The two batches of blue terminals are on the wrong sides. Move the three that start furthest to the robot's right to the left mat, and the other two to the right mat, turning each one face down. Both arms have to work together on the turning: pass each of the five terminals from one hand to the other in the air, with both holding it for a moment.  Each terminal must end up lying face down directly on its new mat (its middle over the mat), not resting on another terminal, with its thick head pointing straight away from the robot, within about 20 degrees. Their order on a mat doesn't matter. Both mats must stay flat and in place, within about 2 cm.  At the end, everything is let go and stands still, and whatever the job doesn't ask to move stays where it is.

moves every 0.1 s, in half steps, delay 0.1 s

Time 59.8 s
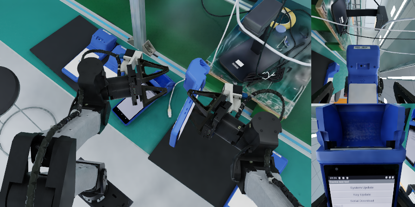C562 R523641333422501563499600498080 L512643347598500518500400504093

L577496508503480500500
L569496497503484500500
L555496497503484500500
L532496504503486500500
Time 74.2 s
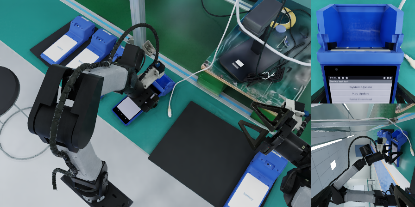C562 R558642325428499570498600499094 L495695366530592525567498426093

L505510496
L505510496
L505510496
L501512487493502500472
L496510481490502503472
L493496460481502501485
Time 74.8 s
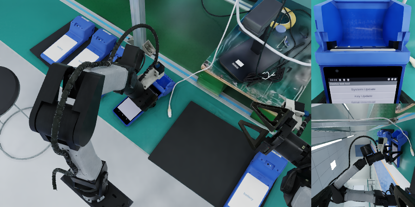C562 R558642325428499570498600499094 L495696365530592524567497426080

L489482441473502500486
L497428441468498484486
L505376439466494467486
L511334460468480446490
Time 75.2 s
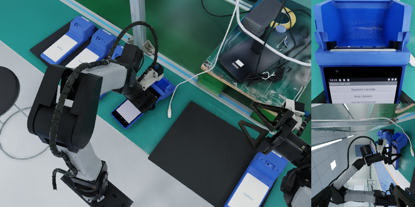C562 R558642325428499570498600499094 L494694360531594514567489427080

L519302491477468428490
L537296503481462415490
L552302497480464411490
L584320476475472407490
